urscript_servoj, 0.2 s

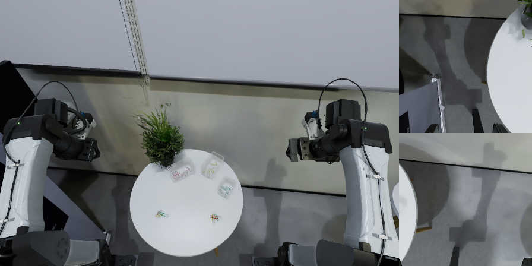R joints -12 76 98 -84 -6 -11, 271 -352 312, 49 -1 -87, 0 -100 1, 92. L joints 14 77 96 -84 7 16, 273 355 290, 43 -3 -90, -6 -100 0, 42. Camera -123 -11 806, 70 0 -72, 1 -100 1
servoj([-0.2166, 1.3214, 1.7135, -1.4627, -0.0971, -0.1927]) # right
rq_move(0) # right
servoj([0.2382, 1.3488, 1.6689, -1.4645, 0.1306, 0.2745]) # left
rq_move(140) # left

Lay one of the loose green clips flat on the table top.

servoj([0.1533, 1.3251, 1.5141, -1.4573, 0.2220, 0.5970]) # left
rq_move(165) # left
